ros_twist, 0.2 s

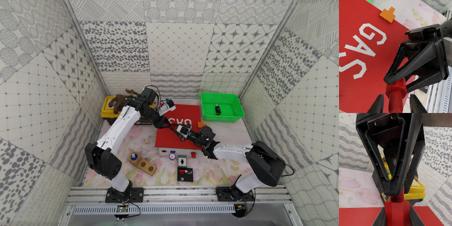R 290 43 246, 45 89 6, 78 -43 46, 26. L 290 71 277, 5 -69 -72, -88 -37 29, 34. Camera -132 80 886, 63 -2 -77, -1 -100 2

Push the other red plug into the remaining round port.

right_twist: {linear: {x: -0.006, y: 0.005, z: -0.003}, angular: {x: 0.00, y: 0.00, z: 0.00}}
right_gripper: {position: 0.000}
left_twist: {linear: {x: -0.005, y: 0.001, z: -0.005}, angular: {x: 0.00, y: 0.00, z: 0.00}}
left_gripper: {position: 0.034}
